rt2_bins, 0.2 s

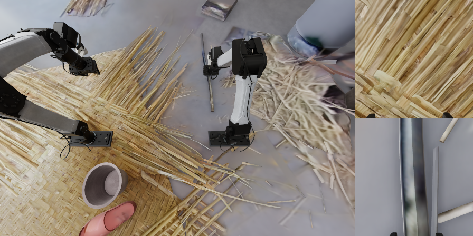R 507 -316 25, 50 5 -86, 4 -100 -4, 33. L 327 363 222, 24 6 -97, 20 -98 -1, 59. Camera -128 -91 746, 36 0 -93, 0 -100 0

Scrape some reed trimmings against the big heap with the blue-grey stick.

0 127 104 128 128 128 124 255 128 128 128 128 128 128 94
